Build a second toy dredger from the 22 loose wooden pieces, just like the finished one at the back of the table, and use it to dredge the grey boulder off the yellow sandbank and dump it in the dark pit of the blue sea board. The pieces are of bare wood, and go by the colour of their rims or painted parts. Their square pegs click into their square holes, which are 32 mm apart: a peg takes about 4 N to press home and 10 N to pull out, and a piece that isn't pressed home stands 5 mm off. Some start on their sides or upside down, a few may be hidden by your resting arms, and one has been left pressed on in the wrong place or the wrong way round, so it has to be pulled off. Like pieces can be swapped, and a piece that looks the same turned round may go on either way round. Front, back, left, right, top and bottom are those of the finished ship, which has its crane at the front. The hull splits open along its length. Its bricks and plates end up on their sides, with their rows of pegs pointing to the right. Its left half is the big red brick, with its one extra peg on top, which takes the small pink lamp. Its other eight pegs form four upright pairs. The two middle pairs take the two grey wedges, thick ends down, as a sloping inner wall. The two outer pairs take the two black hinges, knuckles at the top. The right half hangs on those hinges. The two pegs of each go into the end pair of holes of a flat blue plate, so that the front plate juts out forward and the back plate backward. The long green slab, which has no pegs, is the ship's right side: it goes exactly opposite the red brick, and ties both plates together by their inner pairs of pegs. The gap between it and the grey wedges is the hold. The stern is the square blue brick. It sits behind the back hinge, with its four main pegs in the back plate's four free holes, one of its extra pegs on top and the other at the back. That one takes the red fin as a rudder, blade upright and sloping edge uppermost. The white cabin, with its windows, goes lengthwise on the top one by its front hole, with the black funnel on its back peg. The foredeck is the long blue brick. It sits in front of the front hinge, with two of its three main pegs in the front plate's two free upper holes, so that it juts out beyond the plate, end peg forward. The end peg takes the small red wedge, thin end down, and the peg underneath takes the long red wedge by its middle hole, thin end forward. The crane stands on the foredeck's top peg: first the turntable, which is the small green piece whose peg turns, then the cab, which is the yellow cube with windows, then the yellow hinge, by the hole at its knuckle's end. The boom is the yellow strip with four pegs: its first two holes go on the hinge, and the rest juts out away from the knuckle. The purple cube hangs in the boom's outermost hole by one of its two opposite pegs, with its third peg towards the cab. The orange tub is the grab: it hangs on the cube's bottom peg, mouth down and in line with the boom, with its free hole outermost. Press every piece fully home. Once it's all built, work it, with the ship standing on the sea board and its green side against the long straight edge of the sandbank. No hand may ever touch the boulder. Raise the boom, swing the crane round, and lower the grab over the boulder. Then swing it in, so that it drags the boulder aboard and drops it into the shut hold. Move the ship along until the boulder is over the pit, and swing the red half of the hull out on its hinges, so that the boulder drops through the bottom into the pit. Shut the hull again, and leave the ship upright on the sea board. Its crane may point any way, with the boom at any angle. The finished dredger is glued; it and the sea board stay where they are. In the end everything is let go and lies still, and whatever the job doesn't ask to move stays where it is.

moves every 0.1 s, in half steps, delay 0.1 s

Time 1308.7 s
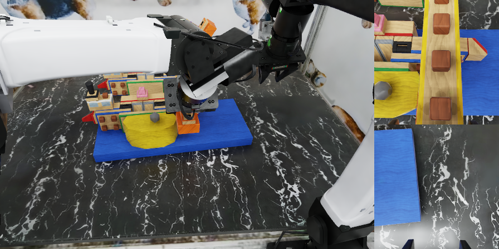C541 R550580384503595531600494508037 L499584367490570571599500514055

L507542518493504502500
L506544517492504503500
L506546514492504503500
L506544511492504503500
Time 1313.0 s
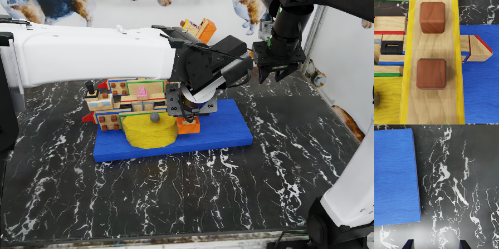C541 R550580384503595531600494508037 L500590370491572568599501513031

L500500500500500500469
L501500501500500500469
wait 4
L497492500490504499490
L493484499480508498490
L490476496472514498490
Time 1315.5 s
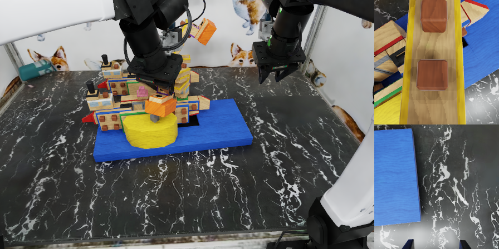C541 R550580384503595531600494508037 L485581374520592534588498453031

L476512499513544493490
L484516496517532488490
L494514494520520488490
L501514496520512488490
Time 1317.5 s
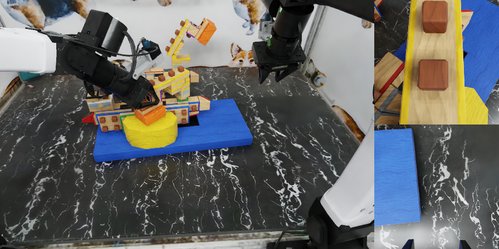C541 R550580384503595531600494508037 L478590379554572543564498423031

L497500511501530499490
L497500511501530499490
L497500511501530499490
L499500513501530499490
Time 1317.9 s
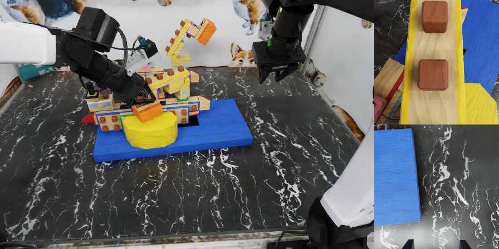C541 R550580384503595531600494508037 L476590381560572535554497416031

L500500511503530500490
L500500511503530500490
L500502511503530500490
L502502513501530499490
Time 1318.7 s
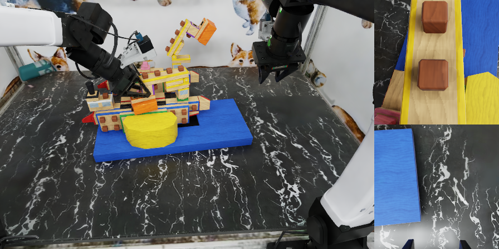C541 R550580384503595531600494508037 L474590387567571519530497405031

L508502497501516499490
L510500493501510499490
L510500496
L512500484499490499490
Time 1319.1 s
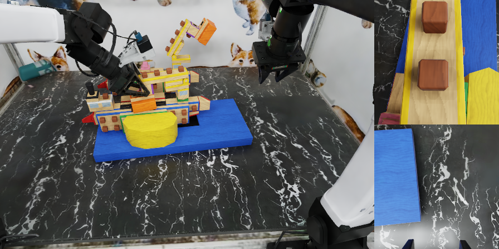C541 R550580384503595531600494508037 L474590387568571517527498404031

L518500473497474497490
L519500466499460499490
L523498461496452499490
L525498463494448497490
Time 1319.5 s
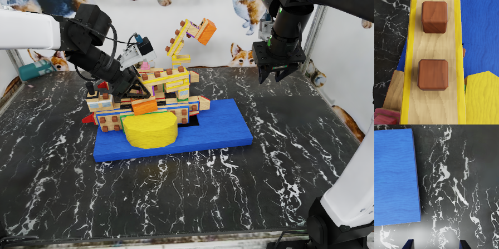C541 R550580384503595531600494508037 L475590383564571530542500409031

L526498464493446496490
L528498466493446496490
L529500467493446496490
L529500470496446496490
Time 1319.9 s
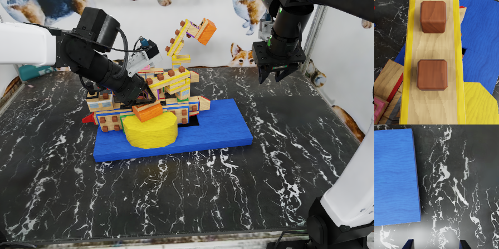C541 R550580384503595531600494508037 L479590378553572544564500423031

L531500471496446496490
L531500474497446494490
L529502475497446494490
L529502475498446493490
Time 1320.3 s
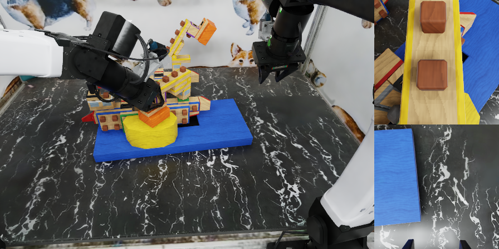C541 R550580384503595531600494508037 L483590375541573554579501439031

L529500478498446493490
L532500484498446493490
L535498487497446494490
L522500491499460496490
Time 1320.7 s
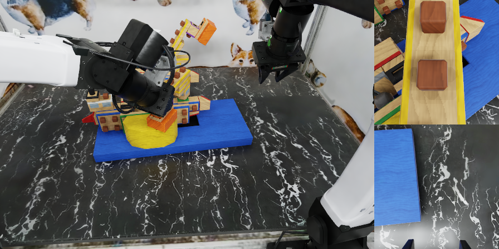C541 R550580384503595531600494508037 L489590371524573564593502463031

L520500494500464494490
L518500495500466494490
L523500494499468496490
L515500495500474497490
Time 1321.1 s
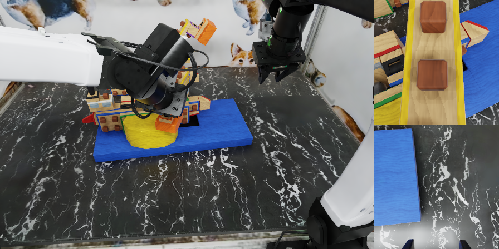C541 R550580384503595531600494508037 L492590371516573567597502476031

L511500497500478494490
L514500497500478494490
L515500495500476497490
L517500497500472497490
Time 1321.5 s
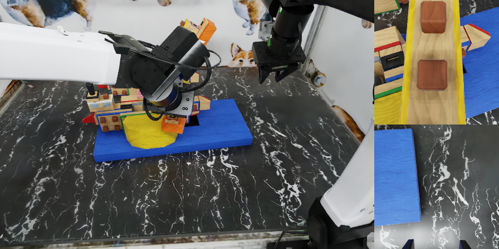C541 R550580384503595531600494508037 L494590370509573568599501485031

L511500497501478499490
L506500497500486497490
L503500497501492496490
L501498496
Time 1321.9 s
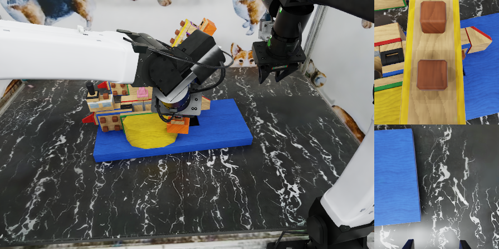C541 R550580384503595531600494508037 L496590370504573569600501492031

hold
hold
hold
L501498496
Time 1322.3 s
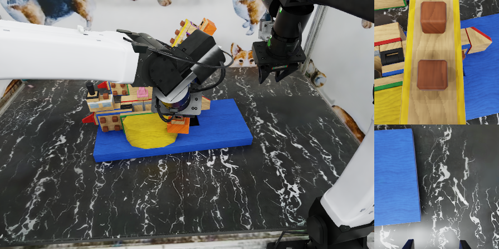C541 R550580384503595531600494508037 L496590370504573569600501493031

hold
hold
L497500500500498500521
L497498500501498501521
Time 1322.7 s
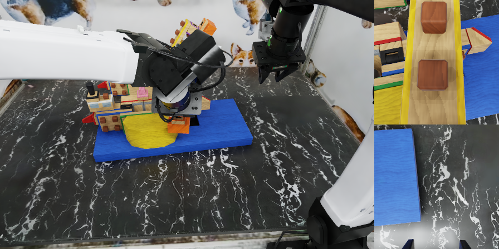C541 R550580384503595531600494508037 L496590370504573569600500494041

L497498500501498501519
hold
L499494501
L499494501
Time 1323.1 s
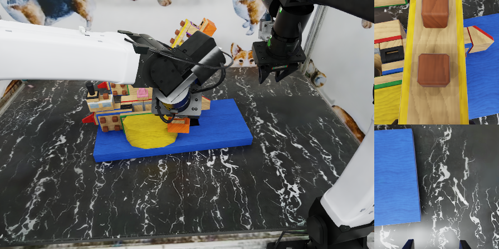C541 R550580384503595531600494508037 L495591370504573568600500494051

L499494501
L499494501
L499494501
L499494501
L500494500
L500496500
L501496499
L501496499
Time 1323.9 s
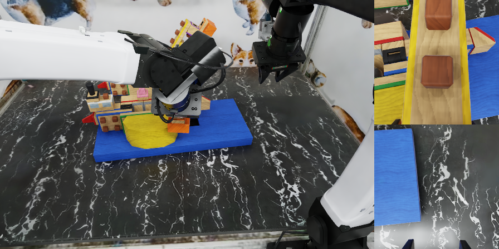C541 R550580384503595531600494508037 L495590370503572569600501495051

L501496499
L501496499
hold
L501496499
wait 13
R489496503496512510508
R476490507492522520508
R466492515489532526512 L500484489
R459500519486538531508 L500470475
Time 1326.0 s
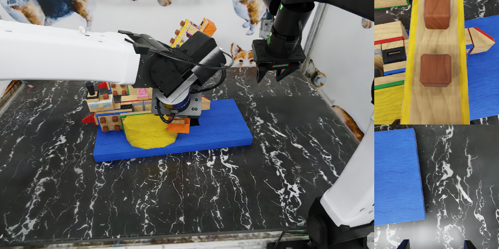C541 R548578384499595530600500501047 L495590370503572569600501495051

R458514515482542530513 L498458462
R456518514479542530509 L495450456500502497500
R455516515479544530513 L489448456
R455514515479544530508 L487450459
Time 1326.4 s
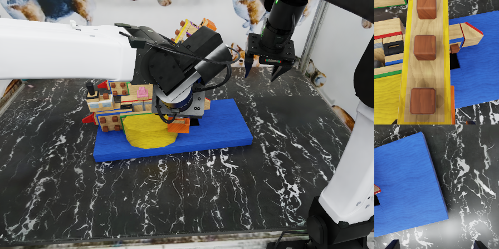C541 R542580387490597522596515477066 L497583363505572569600500493051

R454516514478544532500 L488468472
R454516514476544530500 L487484485
R452518512475544529500 L486496495
R452518512474542527500 L489500497
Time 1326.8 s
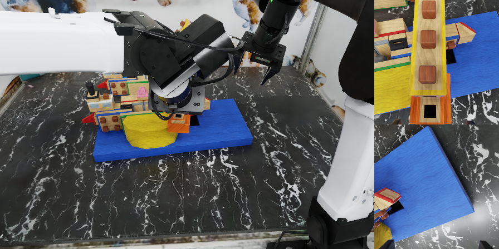C541 R538582389482597517588524458068 L496580360505572569600500493051

R452520512474542527500 L492498500
R451520511472542526500 L493496502
R451520511471542525500 L493496502
R451520511471542525500 L494496500
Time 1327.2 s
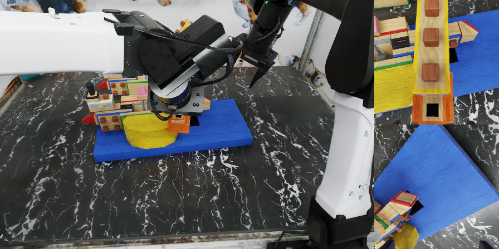C541 R532584392472595511574528438068 L496580360505572569600500493051

R451522511469542523500 L494496500
R451522508468542522500 L494496500
R452522509466540520500 L494496500
R451524508465540522500 L494496500
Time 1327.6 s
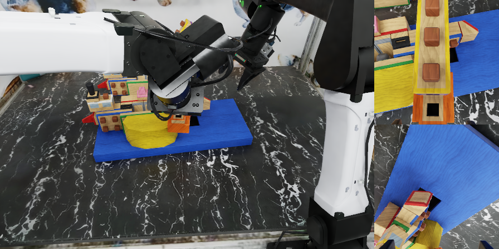C541 R526587394463593504554525420068 L496580360505572569600500493051

R452526507464540520500 L494496500
R453528505462540519500 L494496500
R452526507462538519500 L496496501
R453526505465536516500 L496498501
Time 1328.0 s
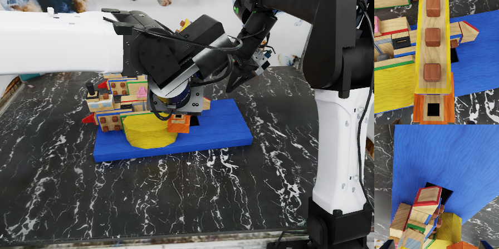C541 R521590395456590499538517409068 L496580360505572569600500493051

R462522502471528513500
R468520502476522510500
R472520503480516509500
R473522505482514507500
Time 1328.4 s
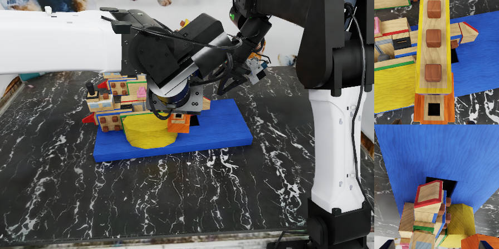C541 R518593395451587494524507403068 L495580360505572569600500493051

R473524505483512506500
R473524505485512507500
R473522505486512506500
R477520503489508506500
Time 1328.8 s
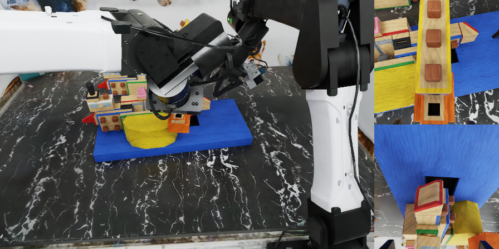C541 R516594396448585493518503402068 L495580360505572569600500493051

R482520502489504503500
R484522499490502502500
R487522499490500502500
R489516497493500502500
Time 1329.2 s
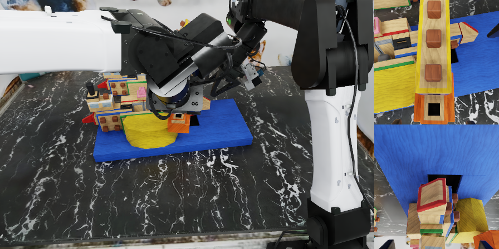C541 R515595396447585493516502401068 L495579360505572569600500493051

R489516497493500502500
R489516497493500502500
R489516497493500502500
R489516497493500502500
R489516497493498502500
R489516497493498502500
R489516497494498500500
R490516496494498500500
R490516496494498500500
R491516497494498500500
R491516497494498500500
R491516497494498500500
R491516497494498500500
R491516497494498500500
R491514497
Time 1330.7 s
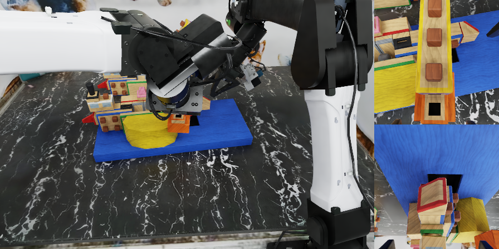C541 R514596396447585492516500401068 L495580360505572569600500493051

R493510499
R496502499
R497496500
R499494501
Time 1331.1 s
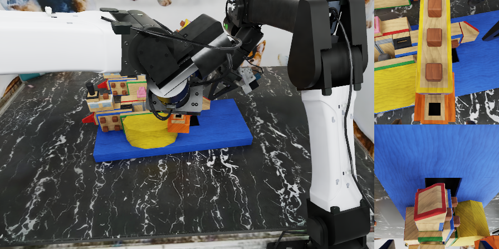C541 R514597396447584490517499401068 L495580360505572569600500493051

R499494501
R486510497500502503500
R474526495
R463540492499502504500
R462538494
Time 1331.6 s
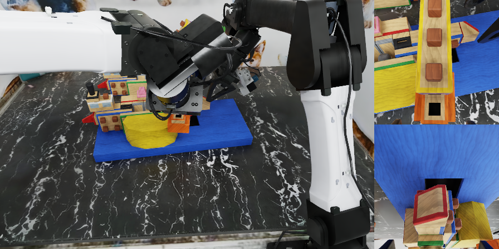C541 R511601395447584489517498401068 L495580360505572569600500493051

R472524501501504504500
R479520505503504503500
R485518505503504503500
R486522500
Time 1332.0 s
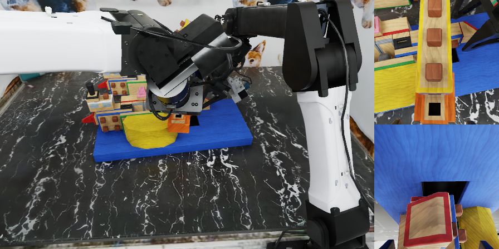C541 R506605394446583490517499401068 L495580360505572569600500493051

R486522497
R489518500
R490518499
R493520499
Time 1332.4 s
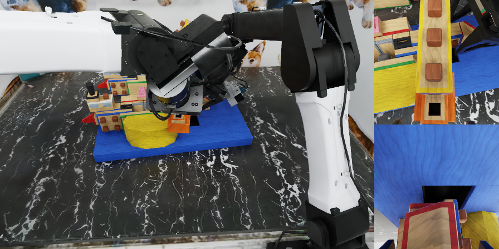C541 R504607394445583491516500401068 L495580360505572569600500493051

R494518497
R494516497
R497514497
R499514496
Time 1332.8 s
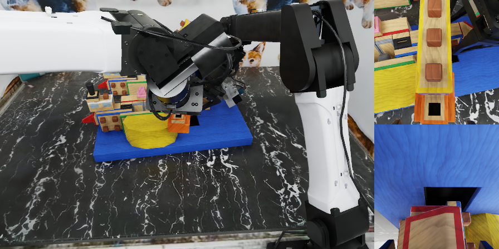C541 R503608394445583491516500401068 L495580360505572569600500493051

R501514496
R501512496
R501512496
R503512494
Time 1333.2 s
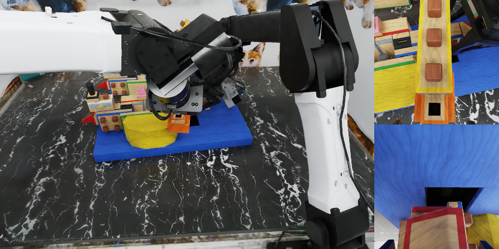C541 R503609394445583491516500401068 L495580360505572569600500493051

R503512494
R503512494
R503512494
R501512496
R501508496
R501504499
hold
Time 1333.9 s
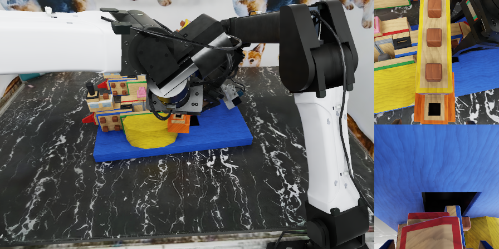C541 R503609394445583491516499401068 L495580360505572569600500493051

hold
R501502499499502499460
R501502499499502499460
R501502499499502499460
R501502499500500500460
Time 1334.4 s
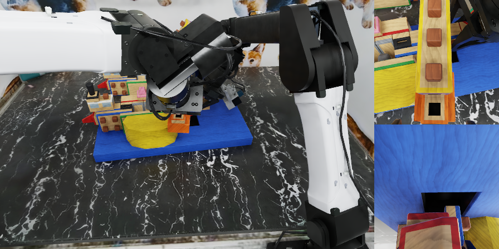C541 R503609394445583491516499401043 L495580360505572569600500493051

R501502499500500500460
R501502499500500500460
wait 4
R501496501
R503490503
R504486504501500501490
R506480506
R507474510503500503490
R507470510
R507464510504500504490
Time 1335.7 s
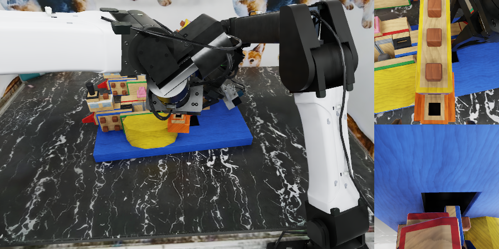C541 R503609394445583490516499401043 L495580360505572569600500493051

R507458510506500506490
R507454513506498506490
R514454514506498506490
R519456515506500506490
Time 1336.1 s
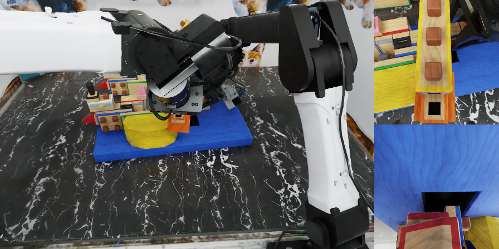C541 R504609394446583490516499401043 L495580360505572569600500493051

R521458515507500507490
R523458517507500507490
R523458517507500507490
R523458517506500506490
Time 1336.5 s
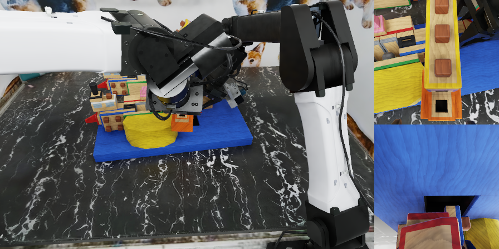C541 R506609395446584490516499401043 L495580360505572569600500493051

R524458518506502506490
R524458518506502506490
R526460517506502506490
R526460517507500507490
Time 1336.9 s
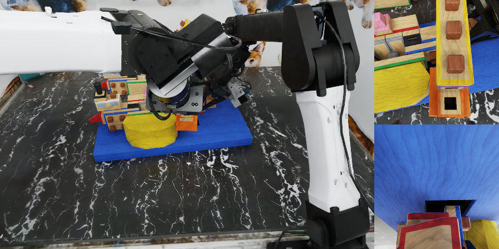C541 R508609396446584490516498401043 L495580360505572569600500493051

R526460517507500507490
R526460517506500506490
R524460515506502506490
R524460515506502506490
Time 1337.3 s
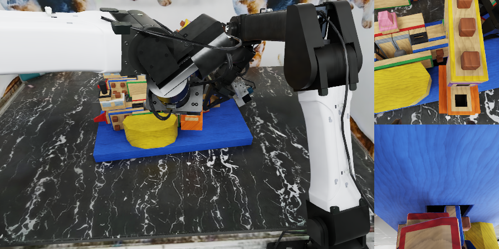C541 R512609396446584490517499401043 L495580360505572569600500493051

R526462514506502506490
R527462512506502506490
R523462511506502506490
R523462511506502506490
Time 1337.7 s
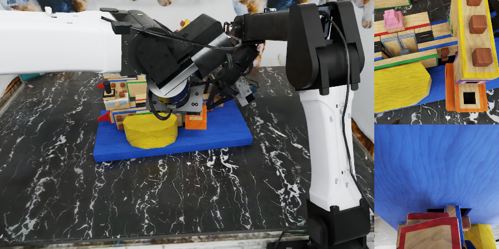C541 R514609397446584490516499401043 L495580360505572569600500493051

R523462511506502506490
R526462511504502507490
R528462511503502506490
R528462511503502506490
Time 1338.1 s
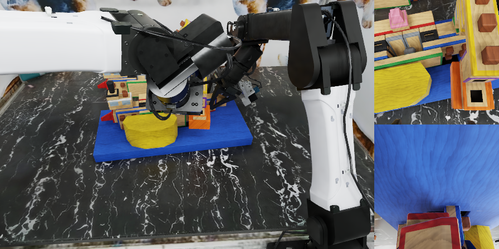C541 R517609397446584490516499401043 L495580360505572569600500493051

R521462510506500506490
R520462508506500506490
R521462510506500506490
R524462509504502504490
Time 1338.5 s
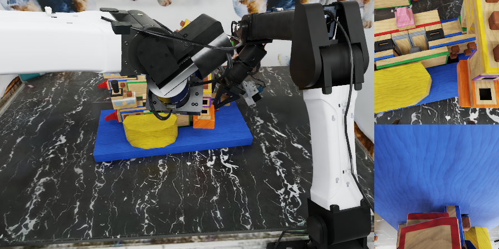C541 R519609398446584490517499401043 L495580360505572569600500493051

R527462509503502506490
R527462509504502504490
R523462508506502506490
R523462508506500506490
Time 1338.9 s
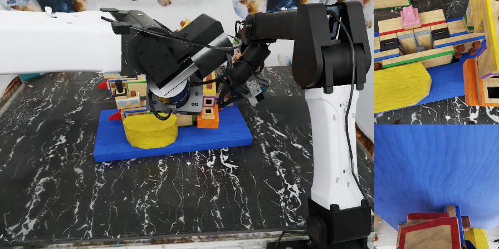C541 R522609398446584490516499401043 L495580360505572569600500493051

R523464508504502507490
R526464508503502506490
R527464509503502506490
R527466509503502506490
